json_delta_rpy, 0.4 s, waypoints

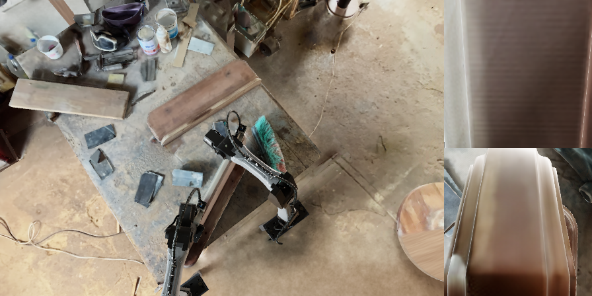R 372 -245 181, 14 -35 -93, -89 -46 4, 36. L 204 76 181, 7 -17 -98, -89 -46 2, 38. Camera 98 10 1415, 24 -17 -96, -57 -82 0

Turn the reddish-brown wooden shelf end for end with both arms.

{"right": {"position": {"x": 105.0, "y": -23.9, "z": 40.0}, "rotation": {"roll": -3.5, "pitch": -7.3, "yaw": 19.0}, "grip": 0.20}, "left": {"position": {"x": 20.4, "y": -111.3, "z": 50.0}, "rotation": {"roll": -9.6, "pitch": -3.8, "yaw": 18.5}, "grip": 0.20}}
